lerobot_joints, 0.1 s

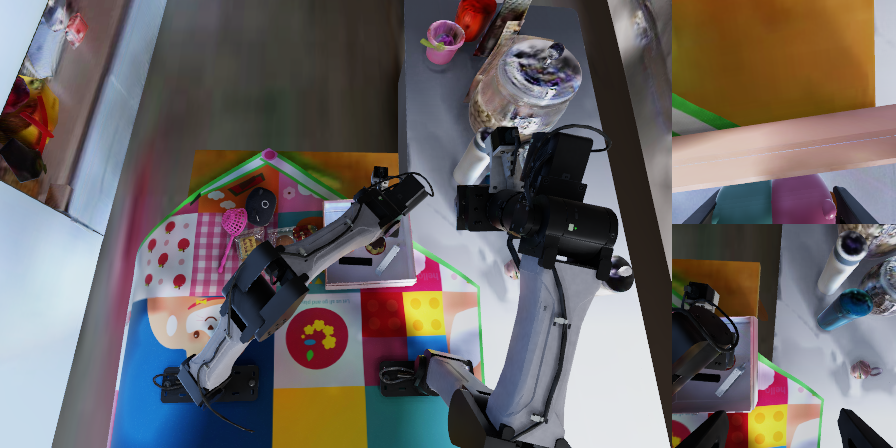R joints -14 77 99 -83 -6 -12, 281 -277 303, 49 0 -87, 0 -100 1, 71. L joints -50 130 106 -51 -13 -42, 350 -129 33, 34 -3 -94, -13 -99 -1, 64. Camera 43 -26 889, 33 -2 -94, -2 -100 1
{"right_j1.pos": -13.7, "right_j2.pos": 77.1, "right_j3.pos": 99.1, "right_j4.pos": -83.0, "right_j5.pos": -5.8, "right_j6.pos": -12.4, "right_grip.pos": 77, "left_j1.pos": -50.2, "left_j2.pos": 130.3, "left_j3.pos": 106.4, "left_j4.pos": -51.4, "left_j5.pos": -13.3, "left_j6.pos": -41.9, "left_grip.pos": 69}

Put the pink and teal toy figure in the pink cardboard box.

{"right_j1.pos": -13.7, "right_j2.pos": 77.1, "right_j3.pos": 99.1, "right_j4.pos": -83.0, "right_j5.pos": -5.8, "right_j6.pos": -12.4, "right_grip.pos": 78, "left_j1.pos": -50.2, "left_j2.pos": 130.3, "left_j3.pos": 106.4, "left_j4.pos": -51.4, "left_j5.pos": -13.2, "left_j6.pos": -41.9, "left_grip.pos": 31}
